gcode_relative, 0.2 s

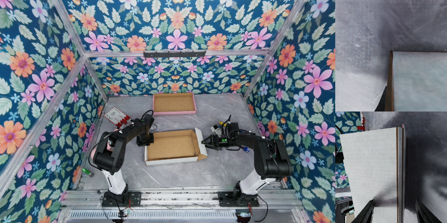R 286 -168 67, 12 87 -48, 3 -49 -87, 61. L 302 200 25, 1 0 -100, 11 -99 0, 10. Camera -107 50 910, 61 1 -79, 0 -100 -2

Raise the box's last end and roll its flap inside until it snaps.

T1 G91 G1 X-0.8 Y11.6 Z3.7 A-0.4 B-0.1 C0.0 S64.6
T2 G91 G1 X0.0 Y0.0 Z0.0 A0.0 B0.0 C0.0 S0.0
